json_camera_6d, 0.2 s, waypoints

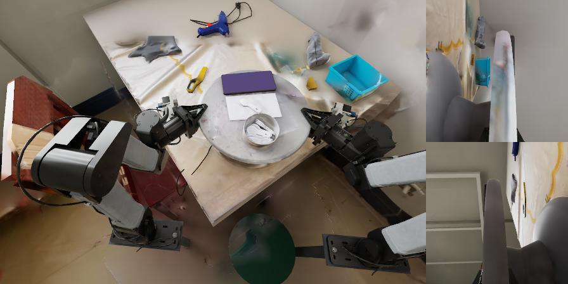R 275 -87 621, -63 -66 41, 5 49 87, 17. L -29 -103 642, 77 -57 30, -2 -49 -87, 17. Camera 658, -4 -47 -88
{"right": {"position": [0.275, -0.087, 0.621], "rotation": [0.773, -0.570, 0.278, 0.049, 0.491, 0.870], "gripper": 0.017}, "left": {"position": [-0.029, -0.103, 0.642], "rotation": [-0.640, -0.662, 0.390, -0.022, -0.491, -0.871], "gripper": 0.017}}

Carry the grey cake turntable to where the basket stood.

{"right": {"position": [0.274, -0.106, 0.585], "rotation": [0.768, -0.585, 0.260, 0.041, 0.451, 0.892], "gripper": 0.000}, "left": {"position": [-0.030, -0.122, 0.606], "rotation": [-0.641, -0.673, 0.369, -0.033, -0.456, -0.889], "gripper": 0.000}}
